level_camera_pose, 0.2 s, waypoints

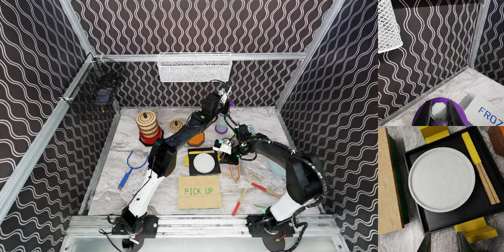R 161 800 412, -59 80 3, 24 14 96, 27. L 198 615 671, 62 17 76, 78 0 -63, 18. Camera 879, -1 78 62, 100 1 0
R540700353441580503524514596027 L549654418562517576578500437018

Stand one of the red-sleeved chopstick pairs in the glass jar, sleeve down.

R544699348449586507547521586034 L549654418562517576578500437014
